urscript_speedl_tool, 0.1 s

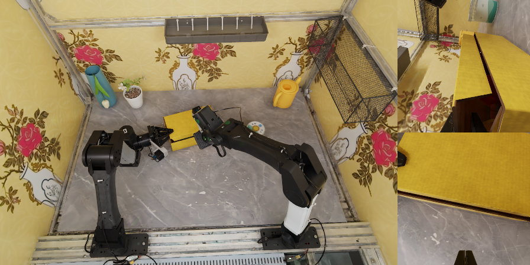R 5 777 490, -26 83 49, 87 -1 49, 0. L -137 832 547, 94 1 34, 3 99 -10, 12. Camera 919, -1 84 55, 100 2 0

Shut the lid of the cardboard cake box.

speedl(in_tool([0.000, 0.000, 0.000, 0.00, 0.00, 0.00]), a=5) # right
rq_move(255) # right
speedl(in_tool([-0.001, 0.010, -0.096, 0.00, 0.00, 0.00]), a=5) # left
rq_move(221) # left
